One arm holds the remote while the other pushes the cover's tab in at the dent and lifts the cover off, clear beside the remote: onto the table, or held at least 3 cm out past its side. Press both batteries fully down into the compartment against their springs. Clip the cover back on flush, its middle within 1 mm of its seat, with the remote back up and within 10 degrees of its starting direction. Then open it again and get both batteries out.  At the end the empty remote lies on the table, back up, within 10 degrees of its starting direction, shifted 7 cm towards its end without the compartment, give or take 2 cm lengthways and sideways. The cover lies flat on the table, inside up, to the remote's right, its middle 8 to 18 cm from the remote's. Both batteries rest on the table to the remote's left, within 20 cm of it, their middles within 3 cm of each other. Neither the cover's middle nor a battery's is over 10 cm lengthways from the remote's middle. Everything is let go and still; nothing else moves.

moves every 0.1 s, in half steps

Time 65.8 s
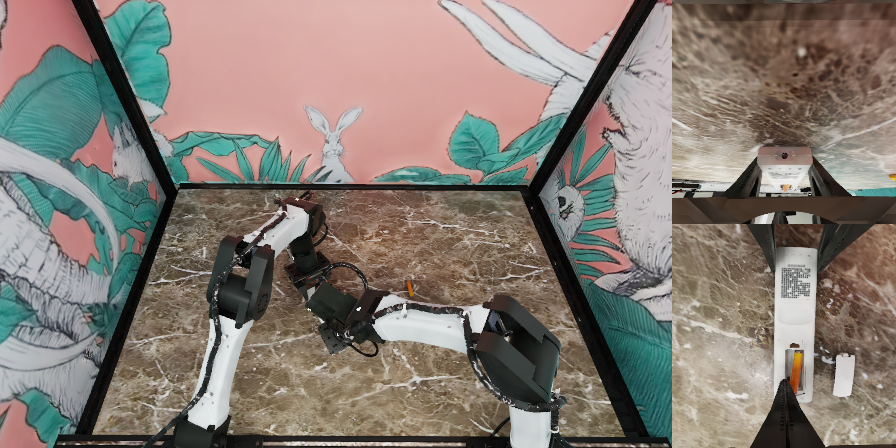C551 R500713340481593532586500551000 L488720368518593467586501550048

L497514503
L497514503
L497514503
L497516503
R501504502 L497514503
R503508503 L497514503
R503510503 L497516503
R503514503 L497514503
R505516502 L497516503
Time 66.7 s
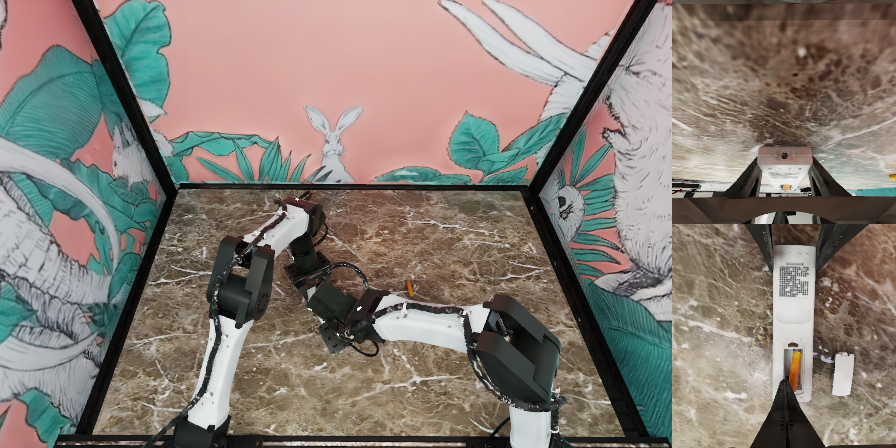C551 R500713340481593532586500551000 L488720368518593467586501550048

R505518502 L497514503
R509518501 L497514503
R510516503 L497514503
R510514503 L497514503
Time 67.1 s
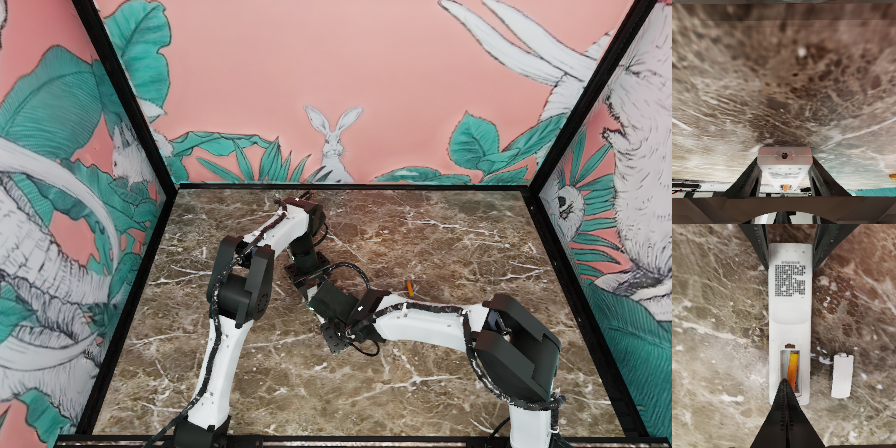C551 R501714341482593532586500550000 L488720368518593467586501550048

R510512503 L497516503
R509512501 L497514503
R508510499 L497514503
R508510499 L497516503
